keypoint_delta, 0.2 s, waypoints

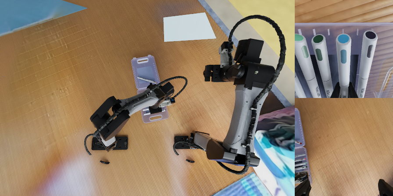R 292 578 296, 0 88 47, 100 -1 1, 93. L 33 854 211, -2 100 0, 21 0 -98, 11. Camera 878, 0 95 30, 100 0 0

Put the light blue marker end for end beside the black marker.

R500500500 L501520503491498496494500484
